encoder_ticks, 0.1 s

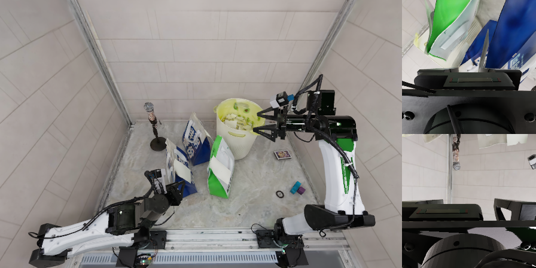R joints -2 84 117 -73 -63 -39, 289 -158 480, 36 88 -31, -93 36 -3, 77. L joints -75 29 34 -34 -41 -62, 159 135 252, 80 -48 -36, 18 76 -63, 31. Camera -131 56 899, 65 -1 -76, -1 -100 1
2029,3007,3376,1219,1327,1600,77,1196,2375,2438,1660,1584,1346,31

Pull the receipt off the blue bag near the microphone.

2104,3026,3408,1175,1322,1602,75,1194,2381,2427,1661,1573,1342,30
